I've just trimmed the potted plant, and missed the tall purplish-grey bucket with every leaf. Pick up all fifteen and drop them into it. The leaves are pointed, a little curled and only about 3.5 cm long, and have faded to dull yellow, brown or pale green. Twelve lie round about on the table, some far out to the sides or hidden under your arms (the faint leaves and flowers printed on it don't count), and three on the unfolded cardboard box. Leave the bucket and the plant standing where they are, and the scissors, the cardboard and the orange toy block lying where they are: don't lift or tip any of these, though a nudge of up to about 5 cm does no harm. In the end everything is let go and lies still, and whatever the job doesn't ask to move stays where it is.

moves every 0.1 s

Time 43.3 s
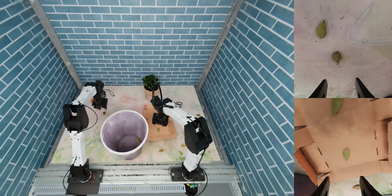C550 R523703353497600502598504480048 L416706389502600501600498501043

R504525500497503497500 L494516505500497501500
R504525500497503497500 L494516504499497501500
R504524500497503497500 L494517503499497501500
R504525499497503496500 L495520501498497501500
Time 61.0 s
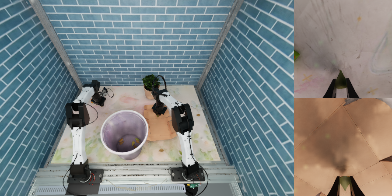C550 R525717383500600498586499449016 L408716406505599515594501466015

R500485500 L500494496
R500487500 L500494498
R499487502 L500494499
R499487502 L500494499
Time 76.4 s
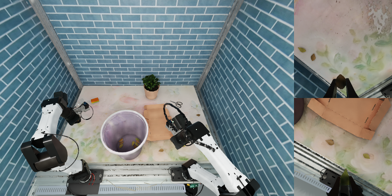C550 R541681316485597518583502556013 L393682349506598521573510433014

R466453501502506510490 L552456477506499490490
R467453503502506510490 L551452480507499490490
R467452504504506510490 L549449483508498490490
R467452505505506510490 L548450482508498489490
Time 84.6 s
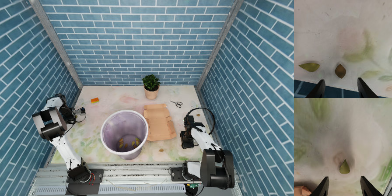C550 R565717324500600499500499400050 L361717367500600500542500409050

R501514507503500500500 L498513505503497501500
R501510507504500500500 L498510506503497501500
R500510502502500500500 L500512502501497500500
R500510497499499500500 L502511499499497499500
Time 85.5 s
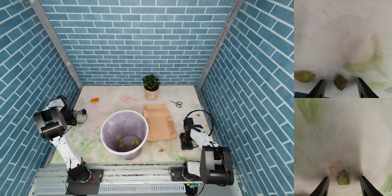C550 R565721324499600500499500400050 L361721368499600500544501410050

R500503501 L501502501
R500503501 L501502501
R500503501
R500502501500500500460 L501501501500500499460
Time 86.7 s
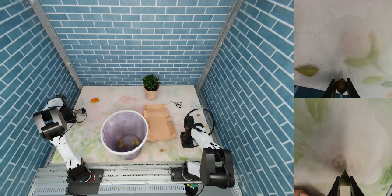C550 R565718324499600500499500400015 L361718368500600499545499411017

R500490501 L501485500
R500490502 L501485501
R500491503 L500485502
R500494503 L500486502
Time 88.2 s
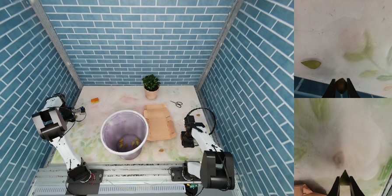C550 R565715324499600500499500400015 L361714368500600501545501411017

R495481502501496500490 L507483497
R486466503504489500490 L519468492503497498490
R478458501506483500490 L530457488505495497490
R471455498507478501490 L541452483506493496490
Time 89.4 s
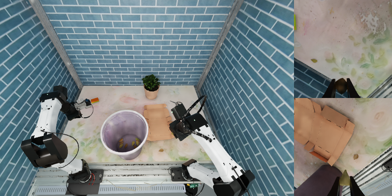C550 R539674327485596525556529423015 L396674354510597524556514419017

R466455500509476499490 L552462477503489488490
R466453502510477498490 L552459478504489487490
R465453503511477497490 L552454480506489487490
R465455503512478497490 L551455481506489486490
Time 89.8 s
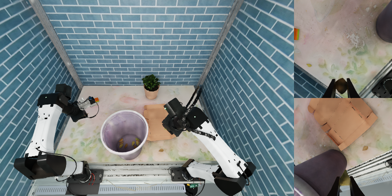C550 R526658328476592530573538443015 L413660346519593532562514423017

R465458504512480497490 L550457481504489486490
R467466504511482496490 L545466484502489486490
R468472504510484496490 L541472487501490487490
R469479503509486496490 L537479488500491487490
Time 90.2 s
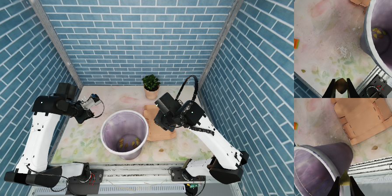C550 R515646328470589533583542463015 L428647339528588538567511426017

R468482503509488496490 L537481490500491488490
R466486503510488496490 L537484491501492488490
R463490503510489496490 L538486491501492488490
R461495503509490495490 L537490493501492488490
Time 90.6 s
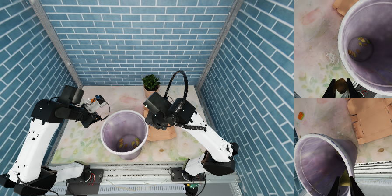C550 R503642326468588535589541478015 L441642331538585537568502427017

R459497503509491495490 L539493497502491488490
R459501503509491495490 L540500499502491488490
R459503503509492495490 L542505501502491488490
R464504504508494495490 L537505506502491489490
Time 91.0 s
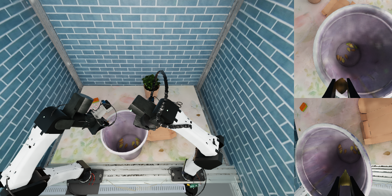C550 R493643325469589535592537488015 L451643324545582536568495426017

R468503504507495496490 L533503509503491490490
R482501506506498498535 L521499516504491492528
R495499507505500499535 L511498519504491494528
R513496513504504500527 L496496526502489497523
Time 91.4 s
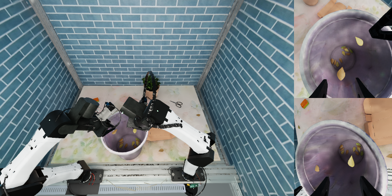C550 R486645326471589536594534493048 L457645322548580536569490429043

R526495519503508501500 L484498530499487499500
R525495517502507501500 L487498526499490500500
R530496517501508502500 L486500523498492501500
R531499516500508502500 L484501522497493501500
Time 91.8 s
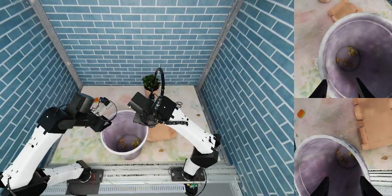C550 R495644331475589538593533484049 L450644329543581540579489440043

R533504517499508501500 L478503526496491502500
R534506519498510502500 L476504526496491503500
R533508518498509502500 L476506525495492503500
R530510518498508502500 L476507524495493503500
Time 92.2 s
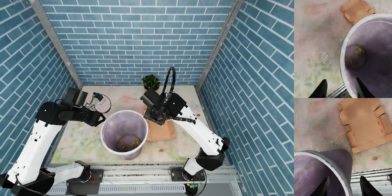C550 R509647337481591537591530471049 L440645335535585540586487451043

R529511519499508503500 L476509525495493503500
R528512520499509503500 L476512525495493503500
R526512519499508503500 L476512524495494502500
R526512520499508503500 L475514525496493502500
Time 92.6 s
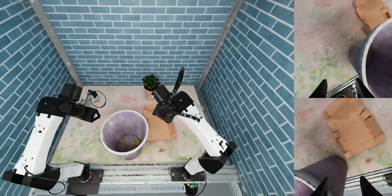C550 R521652342487593534586528458049 L431649340529588537591487461043

R527514521499508503500 L474515526496493503500
R527514521500508502500 L475516525496493503500
R527514521500508502500 L474519526495493503500
R527514521500508502500 L473521526495493503500
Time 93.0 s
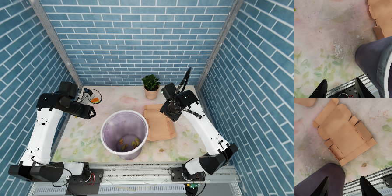C550 R532658348491595531580525446049 L422653345524591535595487471043

R527514521500508501500 L472522526495493504500
R528516521500508501500 L471525527495493504500
R528518522500508501500 L470527528495492504500
R528520522499508501500 L469528528495492505500
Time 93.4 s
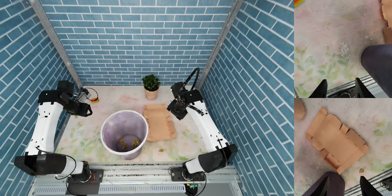C550 R542662352494595529574524437049 L415657349520593531597486478043

R529521524499508500500 L468530528495492505500
R529523525498508500500 L467531528495492505500
R528524525498508499500 L466531527495492505500
R529525525498508499500 L466532526495492505500
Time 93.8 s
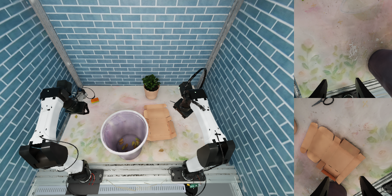C550 R554668358499597526564521426049 L406665355515595527599488489043

R530525524498509499500 L465532526494492505500
R530525524498509500500 L466532525494492505500
R531526524498509499500 L465532525494491505500
R532527524497509499500 L465530526495491505500
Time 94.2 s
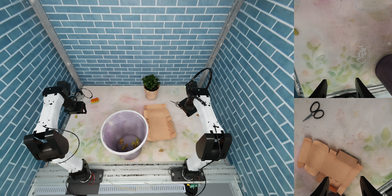C550 R565675364502598522555517418049 L397673359511597520599489498043

R531526523497509499500 L465526526497491505500
R533526523497509499500 L464525526497491505500
R534522525499510498500 L463526526496490504500
R534518526500510498500 L464527525496489504500
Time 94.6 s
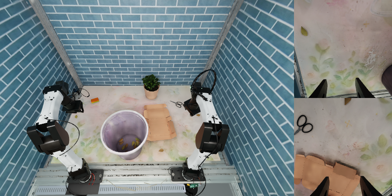C550 R574683368504599515547512412049 L389678364508598517599491505043

R536517527500510497500 L463528524495489504500
R537518527499511496500 L463529523494489504500
R538519525498511496500 L464527522494489504500
R538520523498512496500 L464529521494489504500
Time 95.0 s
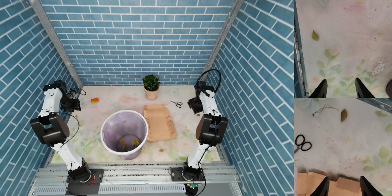C550 R585688375506599512538509408049 L380685371505599513599493514043

R539521522497513496500 L465531518493489503500
R538520521497513496500 L465531517493489503500
R537524520497513495500 L466534515492489503500
R536527516496513496500 L467537513491489503500
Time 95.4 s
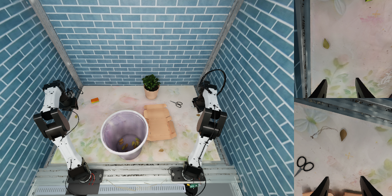C550 R596695382509599508526506404049 L370691377503599511597495523043

R532527513495512496500 L471536510491490502500
R528527512496510496500 L475538507492492502500
R521526508496508496500 L480536503493493502500
R516523505497507497500 L484534502494494502500
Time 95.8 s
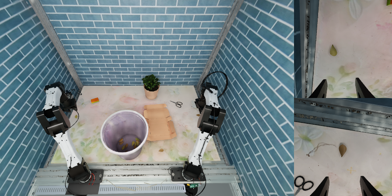C550 R604704385511599502517501401049 L364700380502600504595496530043

R513516505499505497500 L486527504496495502500
R512515505500504497500 L488526504497496502500
R511514505500504497500 L488525504497496503500
R509517505500503497500 L489525503497496503500
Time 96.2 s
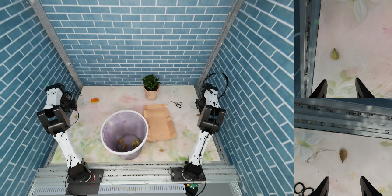C550 R606706386511599502515501401049 L362703381502600504595497531043

R508519503499503497500 L490527502496496502500
R507516502498503497500 L491527500496497502500
R506517499498503498500 L492527499496497502500
R505519498497503498500 L492527498496497501500
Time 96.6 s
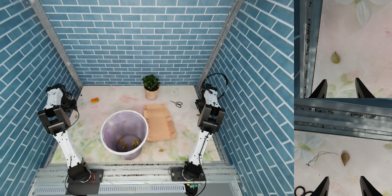C550 R607708387512599503514501401049 L362705382501600505595497532043

R505520498498502498500 L492528497496497501500
R505520498497502498500 L493527497496497501500
R504518497497502498500 L494526496495497501500
R505514498497502498500 L494523497496498501500
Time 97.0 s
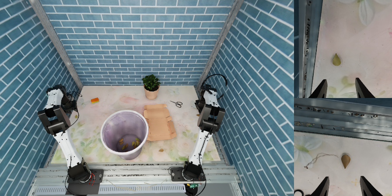C550 R607710388512599503514501401049 L361707382501600505594497533043

R505512497498502498500 L494521497496498501500
R504512497497502498500 L495521497495498501500
R504512497497502498500 L495521496495498501500
R503511497498502498500 L495519496495498501500
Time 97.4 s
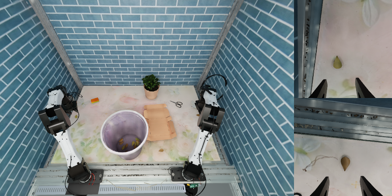C550 R608712387513599502513500401049 L360710382501600503594498533043

R502507498 L497512497497498501500
R501503499 L497504498
hold
L500498500
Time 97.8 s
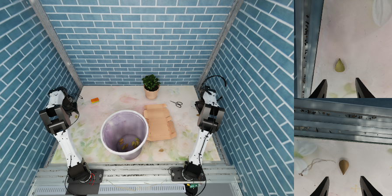C550 R608713387515599501512499401049 L359713382500600500594500535043

L500498500
L501498500
L501498500
L501498500
L501498500
L501498500
L501498500
L501498500
R501510502 L499508503502500500500
R502521505502500500500 L497519505503500501500
R503525504 L496521505
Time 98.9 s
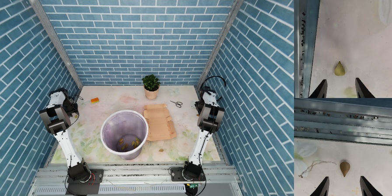C550 R608716387515599502512500401049 L360717381500600500594500535043

R502525502500501500500 L496517505503500501500
R502518502 L496511505502500501500
R501513500500501501500 L498510503
R501508499 L498508501
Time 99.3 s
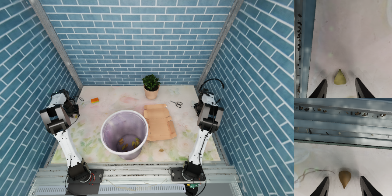C550 R608721387515599501511499401049 L359720381499600501594500535043

R501506499 L499507500
R501505500 L498504501
R500505499 L498503502
R500505499 L498503501
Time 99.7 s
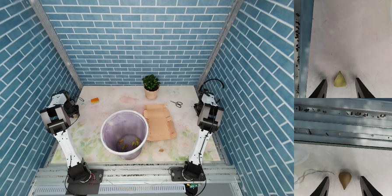C550 R609721387515599501511500401049 L359721381499600501594500535043

R500505499 L499503501
R500505499 L499503500
R500503499 L499503500
R500502499499500501460 L500502500499500499460
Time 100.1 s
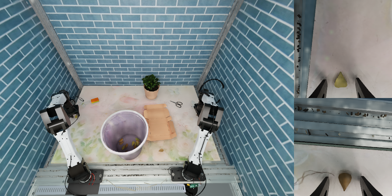C550 R609721387515599501511500401040 L359721382499600502594500535033

R500501499499500501460 L500501499499500499460
R499496499499500501469 L500495500499500499477
R499490499499500501482 L501488500499501499484
R499483499499500501483 L501481500500500499485
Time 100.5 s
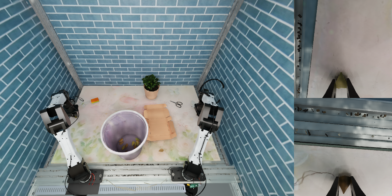C550 R609721387514599500511499401017 L359720382499600501594500535015

R499475500500500500483 L501476499500500499485
R500477502501500500483 L502480498
R499482501 L502485499
R499486501 L502489498
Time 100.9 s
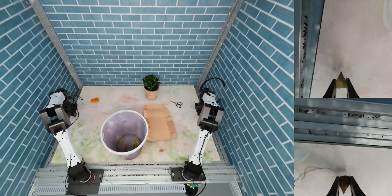C550 R609719386514599499511498401017 L359717382500600501593500536015

R500487502 L502491499
R500487503 L502491500
R500487503 L501491501
R500488504 L501491502
